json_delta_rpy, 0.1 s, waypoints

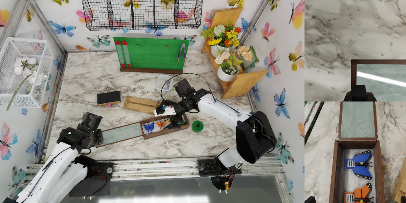R 214 -39 111, -17 69 -71, 97 23 0, 94. L 135 280 80, 26 6 -96, 23 -97 0, 16. Camera -91 16 901, 45 -1 -89, -3 -100 0

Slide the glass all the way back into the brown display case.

{"right": {"position": {"x": 4.2, "y": -14.2, "z": -9.7}, "rotation": {"roll": -5.1, "pitch": -1.4, "yaw": -0.6}, "grip": 1.00}, "left": {"position": {"x": -1.1, "y": 0.2, "z": -6.2}, "rotation": {"roll": 0.2, "pitch": 0.3, "yaw": -0.8}, "grip": 0.01}}
